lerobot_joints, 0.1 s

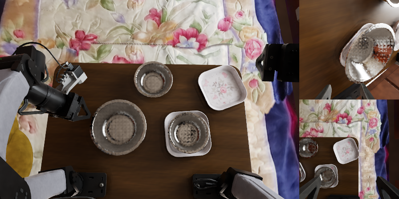R joints -14 76 98 -85 -7 -11, 271 -272 314, 45 2 -89, -1 -100 -3, 92. L joints 11 85 57 -74 25 29, 201 202 103, -12 -44 -89, -23 -86 46, 46. Camera 64 7 747, 27 -1 -96, 1 -100 1
{"right_j1.pos": -13.7, "right_j2.pos": 76.3, "right_j3.pos": 98.3, "right_j4.pos": -85.3, "right_j5.pos": -6.6, "right_j6.pos": -10.9, "right_grip.pos": 100, "left_j1.pos": 10.7, "left_j2.pos": 85.3, "left_j3.pos": 56.9, "left_j4.pos": -73.9, "left_j5.pos": 24.8, "left_j6.pos": 28.7, "left_grip.pos": 50}

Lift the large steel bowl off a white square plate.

{"right_j1.pos": -13.7, "right_j2.pos": 76.3, "right_j3.pos": 98.3, "right_j4.pos": -85.3, "right_j5.pos": -6.6, "right_j6.pos": -10.9, "right_grip.pos": 100, "left_j1.pos": 9.4, "left_j2.pos": 85.0, "left_j3.pos": 54.4, "left_j4.pos": -70.3, "left_j5.pos": 25.0, "left_j6.pos": 27.0, "left_grip.pos": 50}
